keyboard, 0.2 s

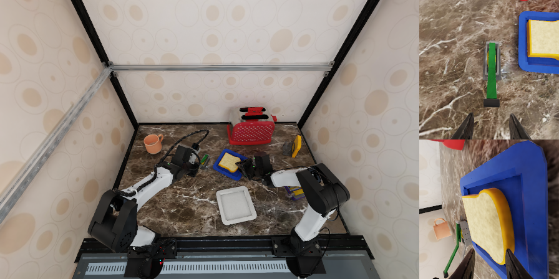R 161 829 501, -55 59 58, 41 80 -43, 34. L -77 755 461, 28 77 57, 90 0 -44, 39. Camera 879, 0 77 64, 100 0 0

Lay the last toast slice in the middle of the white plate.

R> d3 r3 s3 z2 L> a1 f1 s2
